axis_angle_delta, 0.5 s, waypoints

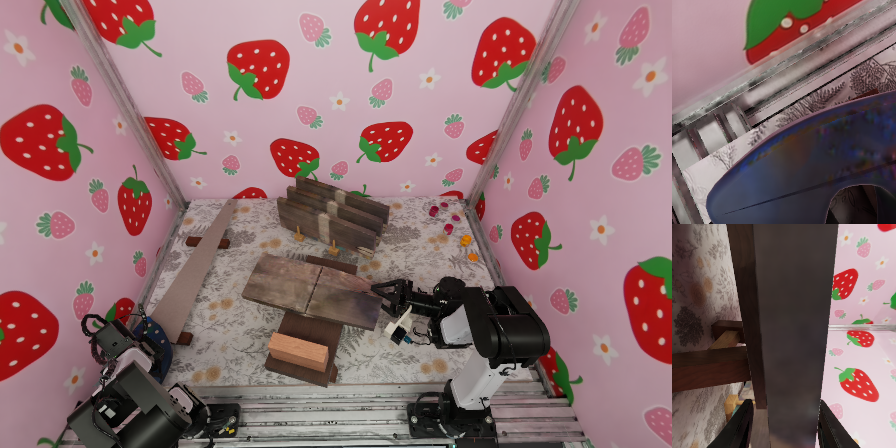R 267 -134 145, 25 97 -1, 1 0 100, 47. L 135 499 18, 24 47 -85, 86 -51 -4, 39. Camera -122 -29 871, 66 0 -75, 0 -100 0

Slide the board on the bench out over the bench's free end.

right position: 0.4 0.2 0.3; rotation: 0.39 -0.45 -0.80 0.5; gripper: 4.1
left position: 0.1 -0.5 0.1; rotation: -0.58 0.18 -0.80 2.5; gripper: 3.4
